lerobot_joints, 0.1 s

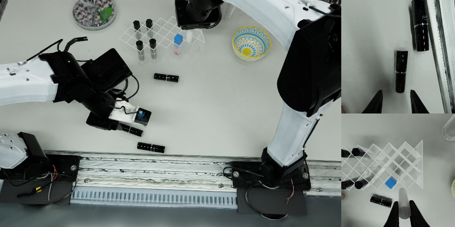R joints 33 106 95 -59 4 21, 367 -83 149, 33 10 -94, 19 -98 -4, 16. L joints -53 75 43 -46 9 52, 123 96 53, -2 -26 -97, -96 27 -5, 40. Camera -118 -41 699, 38 1 -92, 4 -100 1
{"right_j1.pos": 32.7, "right_j2.pos": 106.5, "right_j3.pos": 95.1, "right_j4.pos": -59.0, "right_j5.pos": 4.3, "right_j6.pos": 21.1, "right_grip.pos": 18, "left_j1.pos": -53.2, "left_j2.pos": 75.1, "left_j3.pos": 42.6, "left_j4.pos": -46.1, "left_j5.pos": 9.3, "left_j6.pos": 51.7, "left_grip.pos": 43}

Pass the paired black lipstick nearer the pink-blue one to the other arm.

{"right_j1.pos": 32.1, "right_j2.pos": 107.6, "right_j3.pos": 94.4, "right_j4.pos": -55.9, "right_j5.pos": 6.9, "right_j6.pos": 20.7, "right_grip.pos": 1, "left_j1.pos": -52.1, "left_j2.pos": 77.1, "left_j3.pos": 43.8, "left_j4.pos": -48.0, "left_j5.pos": 11.9, "left_j6.pos": 54.9, "left_grip.pos": 44}
